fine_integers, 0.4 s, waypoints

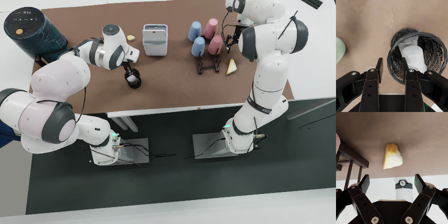R 411 -421 78, -69 16 -71, -23 -97 0, 87. L 348 218 97, 1 0 -100, -91 -41 -1, 32. Camera -221 28 1098, 29 -2 -96, -8 -100 -1
41123,-42094,7769,-28062,3186,11583,8710,34779,21842,9714,-26344,17044,-95,3159

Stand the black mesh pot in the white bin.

41129,-42079,7773,-28058,3194,11581,8760,35116,21551,9629,-26451,16955,9,3178
